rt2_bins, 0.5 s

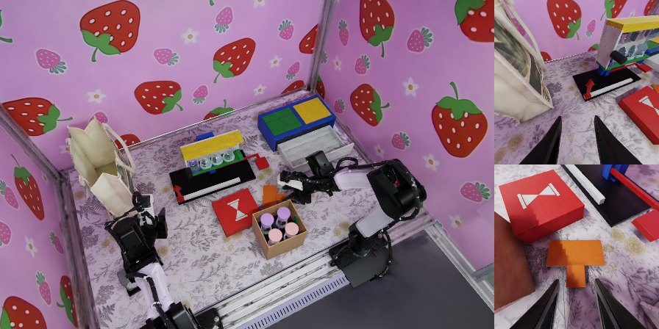R 276 -177 36, 37 62 -69, 86 -50 0, 48. L 345 268 163, 82 -39 -42, -43 -90 0, 45. Camera -185 196 1096, 50 -24 -83, -43 -90 -1

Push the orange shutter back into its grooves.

0 124 132 119 127 136 131 127 128 128 128 128 128 128 130
